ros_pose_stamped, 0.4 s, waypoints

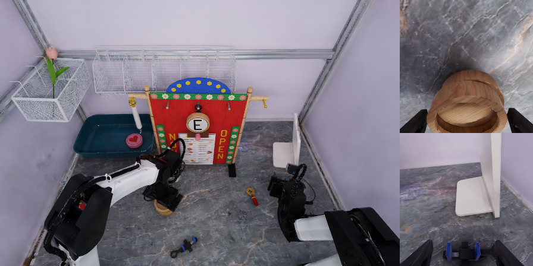R 354 -340 86, 90 -29 -33, -29 -96 2, 65. L 285 129 38, 0 0 -100, -50 -87 0, 89. Camera -57 18 817, 66 -4 -75, -3 -100 2
right_pose: {position: {x: 0.3539, y: -0.3404, z: 0.0857}, orientation: {x: 0.806, y: -0.115, z: 0.573, w: 0.095}}
right_gripper: {position: 0.0652}
left_pose: {position: {x: 0.2846, y: 0.1285, z: 0.0384}, orientation: {x: 0.966, y: -0.257, z: -0.002, w: 0.001}}
left_gripper: {position: 0.0894}

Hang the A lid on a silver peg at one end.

right_gripper: {position: 0.0664}
left_pose: {position: {x: 0.2864, y: 0.1271, z: 0.0366}, orientation: {x: 0.966, y: -0.257, z: 0.005, w: 0.002}}
left_gripper: {position: 0.0898}
